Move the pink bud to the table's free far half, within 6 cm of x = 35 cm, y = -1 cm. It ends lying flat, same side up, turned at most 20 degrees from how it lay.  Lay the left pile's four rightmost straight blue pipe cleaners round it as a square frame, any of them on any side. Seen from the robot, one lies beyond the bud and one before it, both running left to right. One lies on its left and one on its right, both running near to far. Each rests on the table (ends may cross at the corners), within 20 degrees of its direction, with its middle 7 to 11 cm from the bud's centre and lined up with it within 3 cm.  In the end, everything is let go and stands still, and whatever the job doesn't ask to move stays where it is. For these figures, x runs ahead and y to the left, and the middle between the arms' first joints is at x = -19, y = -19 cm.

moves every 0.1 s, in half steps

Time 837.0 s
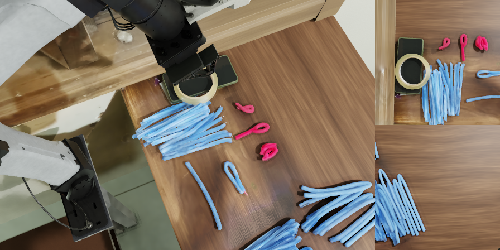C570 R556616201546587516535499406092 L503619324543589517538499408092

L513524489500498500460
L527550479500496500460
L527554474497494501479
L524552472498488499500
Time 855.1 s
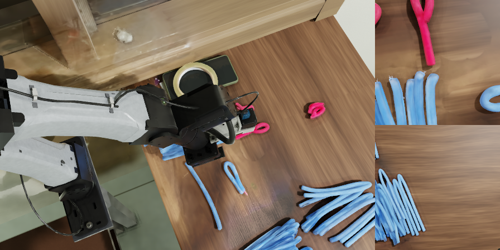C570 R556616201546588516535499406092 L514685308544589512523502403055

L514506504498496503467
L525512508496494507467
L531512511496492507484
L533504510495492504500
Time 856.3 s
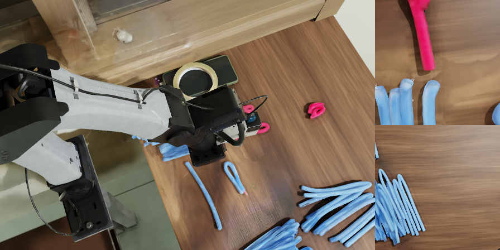C570 R556616201546588516535499406092 L514692308535593509525500403022

L510504503498496503500
L510504503
L510504503
L510504503
L510504503
L505504503
L503504502
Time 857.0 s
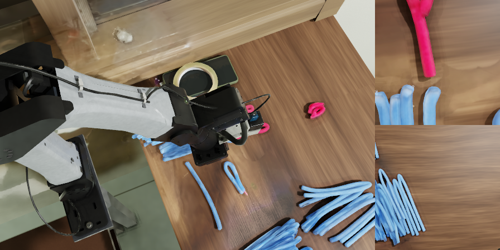C570 R556616201546588516535499406092 L516692309535593509526500403022

hold
hold
L498504499
L498504499
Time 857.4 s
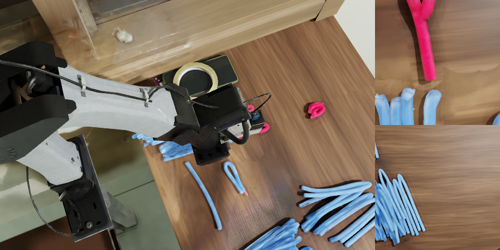C570 R556616201546588516535499406092 L516692309535593509526500404022

L496504500
L496504500
L496504500
L496504500
L496504500502500501477
L496504500502500501477
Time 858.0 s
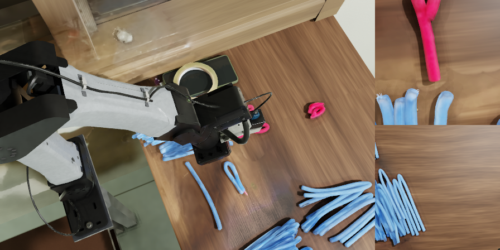C570 R556616201546588516535499406092 L516692309534593510527501404006

L497504493497502501494
L497504493
L497502493
L497502493
L499494495499502497497
L499484495501502494497
L501466498504500486497
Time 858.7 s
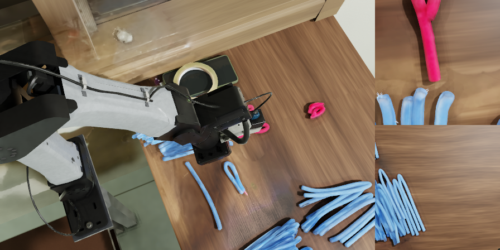C570 R556616201546588516535499406092 L516692309534593510527501404004

L504450500505500480497
L506452501504500481497
L504466500504500486497
L500482500502500492497
